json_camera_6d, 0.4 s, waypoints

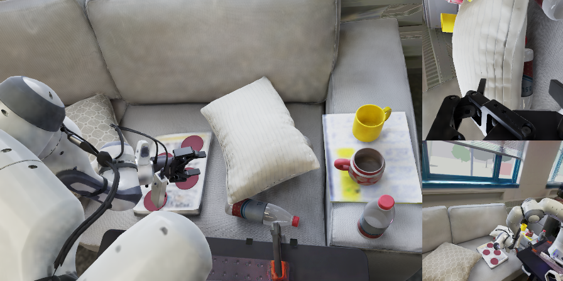R -26 72 1079, 93 -9 35, -21 64 74, 84. Camera 1069, -26 -51 -82
{"arm": {"position": [-0.026, 0.072, 1.079], "rotation": [0.292, 0.763, -0.577, -0.215, 0.640, 0.737], "gripper": 0.084}}

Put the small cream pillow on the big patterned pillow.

{"arm": {"position": [0.045, 0.065, 1.102], "rotation": [0.285, 0.760, -0.584, -0.215, 0.645, 0.733], "gripper": 0.062}}
